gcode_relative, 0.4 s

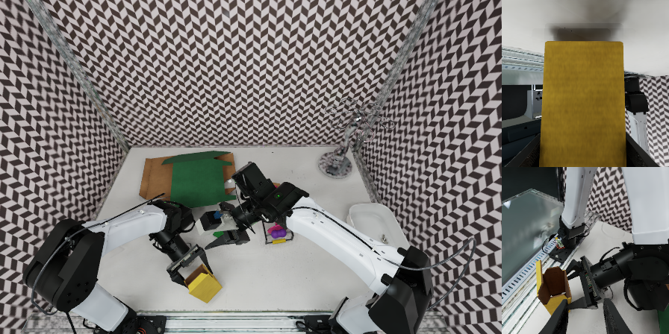R 167 58 263, -32 83 -46, 89 43 15, 35. L 114 98 98, -61 -62 -49, 69 -72 6, 64. Camera -42 -53 797, 64 0 -77, 0 -100 -1

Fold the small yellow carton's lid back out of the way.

T1 G91 G1 X-12.4 Y4.3 Z-2.5 A-10.8 B-1.0 C9.5 S36.3
T2 G91 G1 X0.3 Y-0.5 Z-2.9 A0.1 B-0.2 C0.0 S58.1
